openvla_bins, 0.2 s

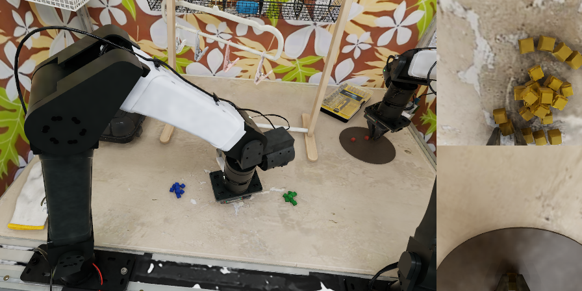R 478 -28 785, 8 66 75, 42 66 -62, 7. L 32 122 621, -5 52 85, 97 -18 18, 14. Camera 539, 3 -71 -71

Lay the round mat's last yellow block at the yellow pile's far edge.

129 121 123 128 128 128 4 129 121 123 128 128 128 67
